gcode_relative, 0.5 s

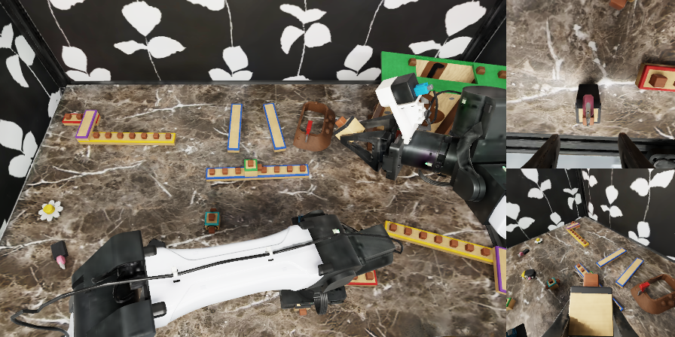R 344 -158 270, 50 81 -30, 81 -57 -17, 31. L 127 -85 80, 0 -1 -100, 8 -100 1, 56. Camera 1 5 712, 53 1 -85, 0 -100 -1

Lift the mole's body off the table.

T1 G91 G1 X-0.2 Y0.0 Z-0.5 A0.0 B0.0 C0.0 S0.0
T2 G91 G1 X0.4 Y0.1 Z-28.9 A-0.4 B0.0 C-0.4 S57.5
